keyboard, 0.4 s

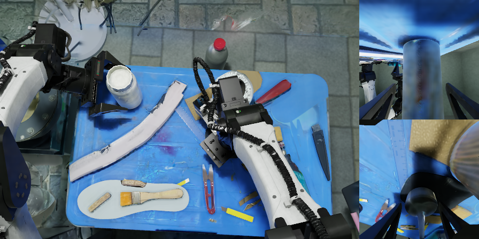R 111 794 104, 1 100 -1, 78 0 63, 72. L -132 749 226, 85 52 -3, 4 0 100, 93. Camera 826, 0 98 20, 100 0 0

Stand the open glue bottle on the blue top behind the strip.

R> d1 r41 s1 L> a32 r20 s3 q2
